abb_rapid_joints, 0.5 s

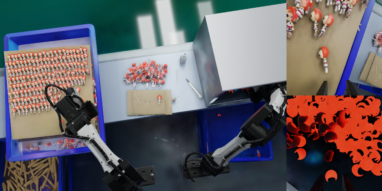R joints -52 122 82 -48 -35 -85, 317 -417 28, 48 33 -82, 56 -83 -1, 26. L joints 33 85 68 -52 19 7, 307 298 156, 46 -10 -88, 32 -91 27, 26. Camera 29 110 1413, 23 -3 -97, -15 -99 0
T_ROB_R: MoveAbsJ [-52.0,121.9,81.8,-47.8,-35.1,-85.4], vmax, fine, tool0;
T_ROB_R: g_MoveTo 26.3;
T_ROB_L: MoveAbsJ [33.2,85.0,67.6,-52.2,19.5,7.0], vmax, fine, tool0;
T_ROB_L: g_MoveTo 26.2;

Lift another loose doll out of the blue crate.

T_ROB_R: g_MoveTo 25.5;
T_ROB_L: MoveAbsJ [25.3,77.8,59.0,-36.7,2.0,0.9], vmax, fine, tool0;
